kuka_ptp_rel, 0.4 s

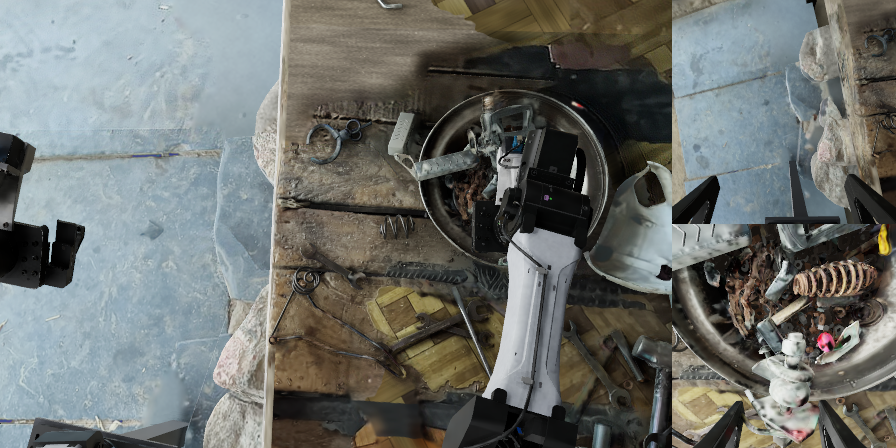R joints -5 116 101 -68 0 -14, 417 -266 119, 12 -2 -99, 15 -99 4, 54. L joints 13 77 97 -83 6 12, 279 277 307, 46 1 -89, -1 -100 -2, 95. Camera 186 -79 1068, 20 4 -98, 19 -98 0

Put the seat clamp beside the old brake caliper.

R: PTP_REL {A1 6.49, A2 0.26, A3 -0.32, A4 -0.09, A5 0.00, A6 6.43}
R: GRIP(12.6)
L: GRIP(94.6)
